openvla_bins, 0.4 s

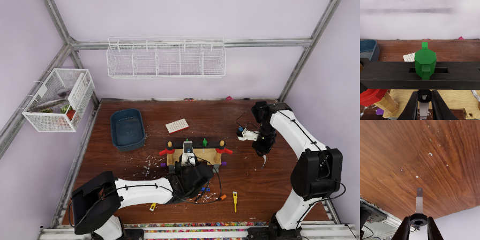R 351 138 848, 13 70 70, 58 -63 51, 21. L 30 138 814, -2 -56 83, 100 -2 1, 21. Camera 886, 0 -63 -78

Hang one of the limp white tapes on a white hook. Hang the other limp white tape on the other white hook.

128 128 128 128 128 128 22 128 127 130 133 128 128 21
